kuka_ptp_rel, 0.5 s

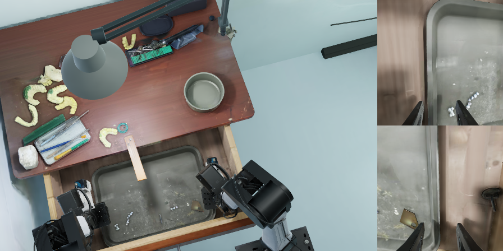R joints 28 110 23 11 0 31, 211 -119 -113, 20 10 -97, -5 -99 -12, 43. L joints 10 107 24 7 14 7, 253 235 -95, 29 -18 -94, -1 -98 19, 42. Camera 9 19 1354, 29 -8 -95, -27 -96 0

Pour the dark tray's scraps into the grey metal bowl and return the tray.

R: PTP_REL {A1 -0.59, A2 1.84, A3 0.82, A4 0.75, A5 -0.01, A6 -0.47}
R: GRIP(42.7)
L: PTP_REL {A1 0.01, A2 2.10, A3 0.08, A4 1.85, A5 -0.03, A6 0.03}
L: GRIP(42.3)
